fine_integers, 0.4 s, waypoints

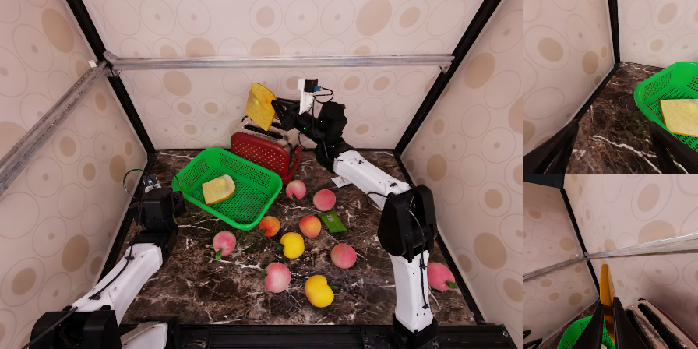R 576 14 381, 66 73 18, 74 -60 -29, 10. L 360 389 177, 77 48 -42, 47 -87 -14, 91. Camera -54 62 800, 64 0 -77, 0 -100 0
57556,1415,38131,-15518,-4242,-16291,951,35965,38916,17717,-23192,-4831,-14250,9060

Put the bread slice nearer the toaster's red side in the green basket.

53263,8693,29206,-17396,2567,-11023,0,35972,38918,17738,-23187,-4836,-14259,9060
